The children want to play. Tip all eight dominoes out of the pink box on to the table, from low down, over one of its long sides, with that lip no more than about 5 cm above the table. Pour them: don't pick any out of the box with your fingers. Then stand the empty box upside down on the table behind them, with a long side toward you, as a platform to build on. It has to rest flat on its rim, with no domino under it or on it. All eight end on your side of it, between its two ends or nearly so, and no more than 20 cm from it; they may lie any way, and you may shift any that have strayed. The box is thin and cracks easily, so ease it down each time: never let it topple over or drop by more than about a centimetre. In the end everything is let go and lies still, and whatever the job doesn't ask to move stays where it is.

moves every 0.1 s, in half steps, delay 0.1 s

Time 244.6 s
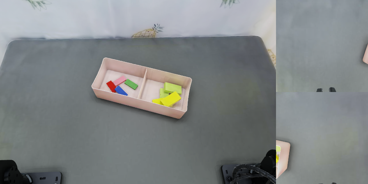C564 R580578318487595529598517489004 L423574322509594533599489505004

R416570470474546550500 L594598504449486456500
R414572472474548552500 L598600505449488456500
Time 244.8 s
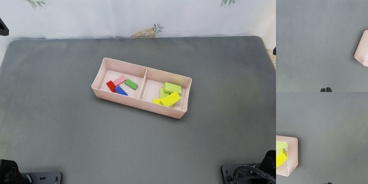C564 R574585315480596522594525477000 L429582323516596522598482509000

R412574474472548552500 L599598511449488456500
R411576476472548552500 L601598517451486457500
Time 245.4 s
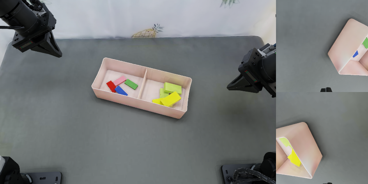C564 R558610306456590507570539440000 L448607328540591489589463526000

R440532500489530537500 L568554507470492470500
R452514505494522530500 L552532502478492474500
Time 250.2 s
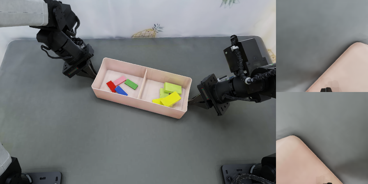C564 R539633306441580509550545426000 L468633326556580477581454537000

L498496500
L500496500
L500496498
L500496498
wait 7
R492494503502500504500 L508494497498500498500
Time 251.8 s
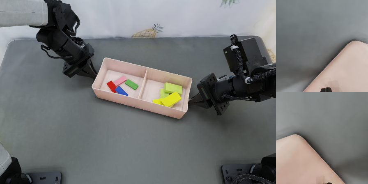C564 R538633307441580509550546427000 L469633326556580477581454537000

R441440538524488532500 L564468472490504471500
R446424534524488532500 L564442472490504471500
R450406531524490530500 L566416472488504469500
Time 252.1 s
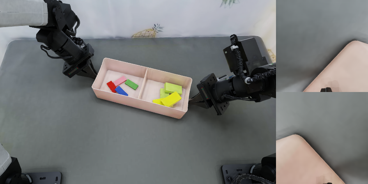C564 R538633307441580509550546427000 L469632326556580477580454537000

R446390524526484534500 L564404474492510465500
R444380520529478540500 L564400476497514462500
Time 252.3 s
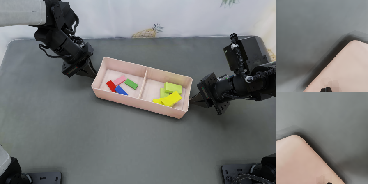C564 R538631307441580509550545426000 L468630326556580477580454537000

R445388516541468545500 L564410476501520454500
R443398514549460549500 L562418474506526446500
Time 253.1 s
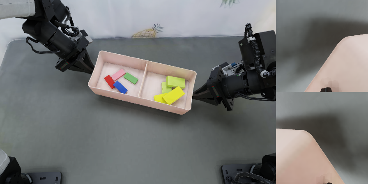C564 R538622307429570511558566451000 L468621324566572476575436515000

R451432513564446555500 L562440478527522430500
R453432511564448555500 L561440488533522430500
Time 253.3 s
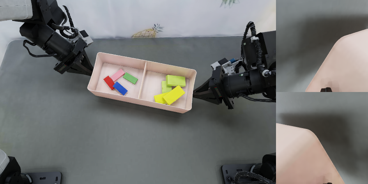C564 R538621308426566511558572462000 L468621322569568475571430508000

R453424515566448555500 L559438490537518430500
R455418517568448555500 L557438492539516430500
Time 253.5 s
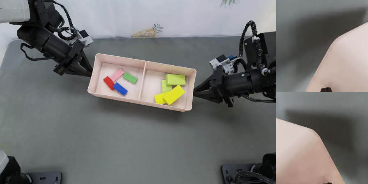C564 R538621309422562511558577473000 L468620322573564477566425500000

R459420511567448553500 L555438488543516433500
R461420507565448553500 L555438488547518433500
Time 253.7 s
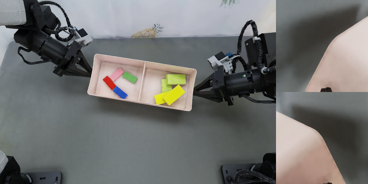C564 R538621309419558509556581485000 L468620321577560479560420492000

R463418512567448553500 L551440487551516435500
R461418509567446553500 L549440489552516437500
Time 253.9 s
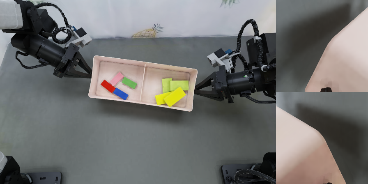C564 R539620311416554509554584498000 L468619320581556482553417483000

R460420503565446553500 L547442489556514442500
R460422497563448550500 L545442491560514444500
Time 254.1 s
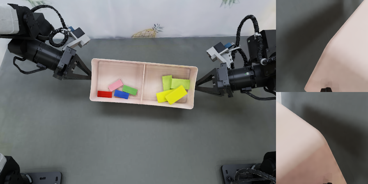C564 R539619314414551508551585514000 L468618318584552485547416473000

R458424493559448548500 L545442493564514450500
R459428489555450546500 L544442497567516453500
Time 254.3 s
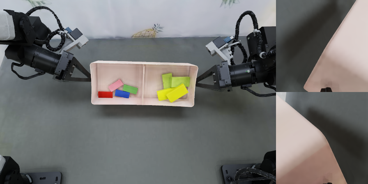C564 R539618316413548506548582531000 L467618316586549489543417463000

R457432485553452544500 L542442501569516457500
R457434479549454543500 L542444503571518459500
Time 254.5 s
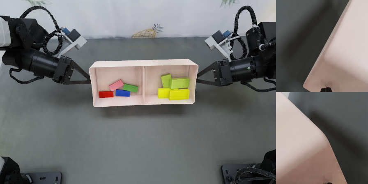C564 R539617318412547504543577547000 L467617315587549492540421453000

R456438475547456541500 L540446505571520463500
R458442473545460541500 L540448507573522465500
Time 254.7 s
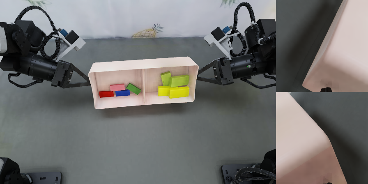C564 R539616320411546502537570561000 L467617313587548496538427443000

R458448471543462539500 L539452511574524469500
R458452469541462539500 L537456511574526471500
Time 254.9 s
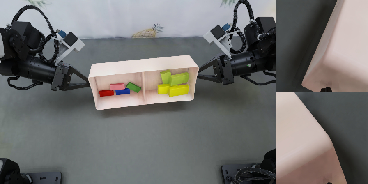C564 R539616321411546500532561572000 L467617312587548499536434434000

R458456471540466537500 L537458515572528475500
R458458471542468535500 L537460517570528477500
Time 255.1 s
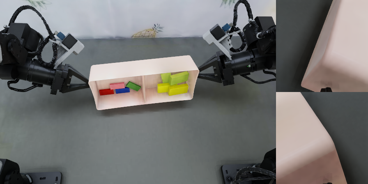C564 R539616321411545499526552582000 L467617312588548502533442425000

R458456469526476534500 L537460515556524478500
R458456469514480533500 L537460513544522477500
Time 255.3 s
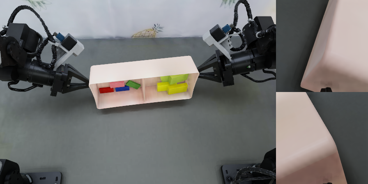C564 R539616321411545499521543588000 L467617312587548504531450419000

R458456467504484534500 L537458513534520476500
R460456467500486534500 L537460511530518476500
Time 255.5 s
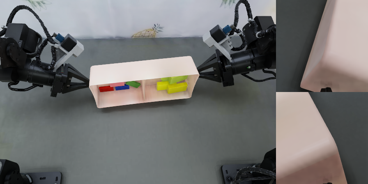C564 R539616322411546499519539590000 L467617312587548505530454416000

R460456467496486534500 L537460511526516476500
R458456467496488534500 L537460511526516476500
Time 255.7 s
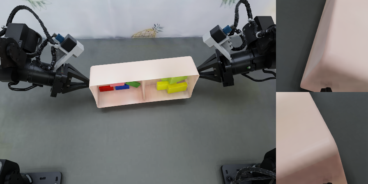C564 R539616322411546499518537591000 L467617312587548505529456415000

R458456467494488534500 L537460511524516476500
R458456467492488534500 L537460509524516476500
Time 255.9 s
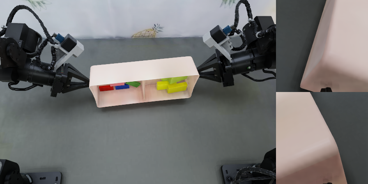C564 R539616322411546499518537591000 L467617313587548505529456415000

R458456467492488534500 L537460509522516475500
R458456467492488534500 L537460509524516476500
R461464461504484532500 L537466509534520478500
R461472455514480531500 L537472509544524479500
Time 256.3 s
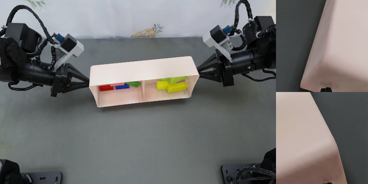C564 R539616322411546499518536592000 L467617313587548505529457415000

R461466455528478530500 L537466511554528480500
R461456453536476529500 L537458511560530480500
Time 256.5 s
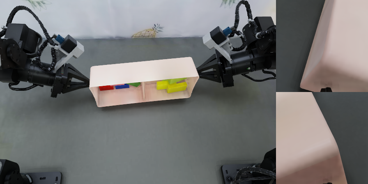C564 R539617321411546499516532593000 L467618313587548506527461412000

R463448457542474527500 L539450513565532480500
R463444461546474527500 L539448513567532481500
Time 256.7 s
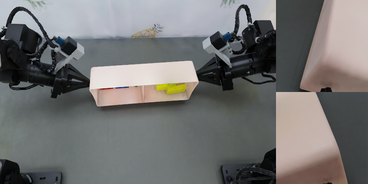C564 R539618320411546500513525596000 L467618313587549507524469408000

R461450459544474527500 L539452509565532482500
R461456457542474527500 L540456507563530482500
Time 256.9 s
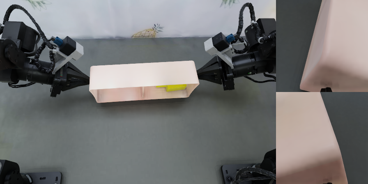C564 R539616320411546502509514599000 L467616314587548509521480404000

R461456457542474525500 L540458505561530484500
R461454459544474525500 L540458503563530484500
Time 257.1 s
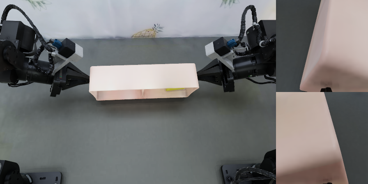C564 R539616319411546504507505600000 L467616315587548511518490402000

R461454461544474525500 L540460503563530486500
R460454463546474525500 L540462499561530488500
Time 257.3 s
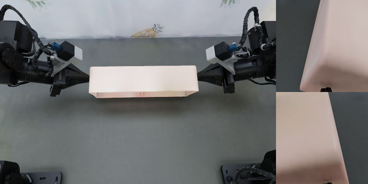C564 R539616318411546506504495600000 L467615315587547514515501401000

R460454465547476523500 L540462499561528490500
R460456465547476521500 L542464497561528490500
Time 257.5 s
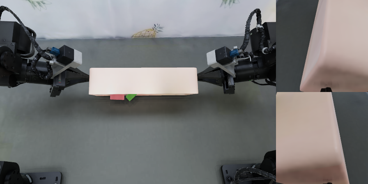C564 R539616318411546508501485599000 L467614315587547516512511401000

R460456465547474519500 L540464497561528492500
R460458465547474519500 L542466499561528494500
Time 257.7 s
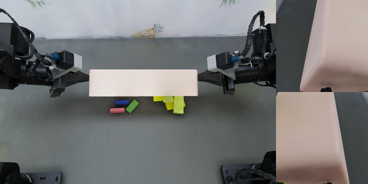C564 R539615318412546512500475597000 L467614315586547519510521403000

R457460479547474517500 L543466515558526496500
R457460491545474515500 L544466531558526498500
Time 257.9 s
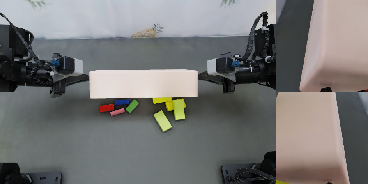C564 R539615318413546515498466594000 L467614315585547522508531405000

R451458519547472515500 L544464557560528498500
R447458536547470513500 L547462573560528498500
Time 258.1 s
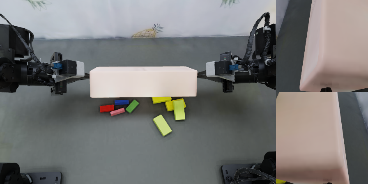C564 R539615320414547518496457590000 L467614317584548526505540408000

R444456554547470511500 L550460592560528500500
R442456556547470511500 L552452596562528500500
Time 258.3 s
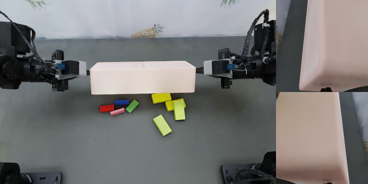C564 R539615325415548521493449586000 L467616322582549528503546411000

R444458532539472515500 L555448574554530496500
R443464518533472514500 L558452560550530495500
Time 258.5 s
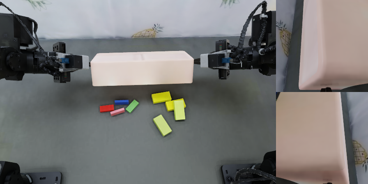C564 R538614332416548525491441580000 L466615329580550532500554416000

R441466510529470514500 L559458552547530493500
R439466510529470514500 L561460548545530493500
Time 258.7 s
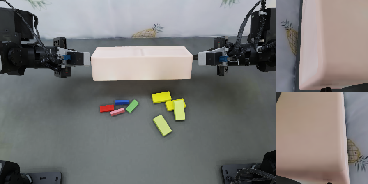C564 R538614336417548528489437577000 L466615333579550534498559419000

R437464506527470514500 L563460544543530493500
R438464498525472516500 L564456538541530493500
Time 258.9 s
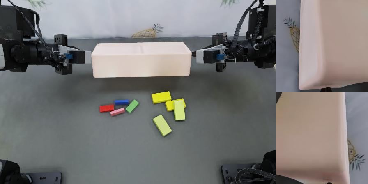C564 R538614339417548529487433573000 L466616336578550536496563422000

R439464490519472517500 L564456528537530490500
R439468484521472515500 L565460522537530492500
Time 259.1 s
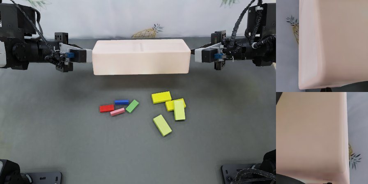C564 R538614341418548531486431571000 L465615338577551538494565425000

R439474480523470514500 L567468519538530495500
R439478480527470512500 L567474519540530495500
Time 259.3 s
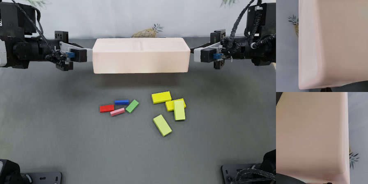C564 R538614342418548533486429569000 L465615339577551539493568427000

R437482478527470510500 L567476517542530497500
R436482472523470512500 L565478511538528495500
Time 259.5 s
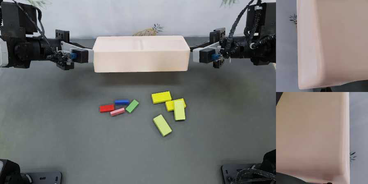C564 R538615344420548535484426565000 L465616341576551542491571430000

R436482464517470513500 L566478505533528492500
R437484458511470517500 L568480497525530490500
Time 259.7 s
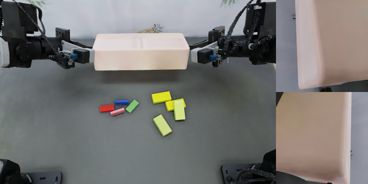C564 R538615346421548538482423561000 L465615343574550544489574434000

R437484454507470519500 L569480493521530489500
R437482454505468518500 L567480491519530489500
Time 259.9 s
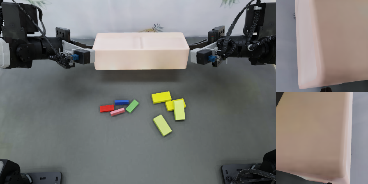C564 R538615346421548539482422560000 L465615343574550545489575435000

R437480454505468518500 L567480491519530489500
R437480454503468518500 L567478491517530487500
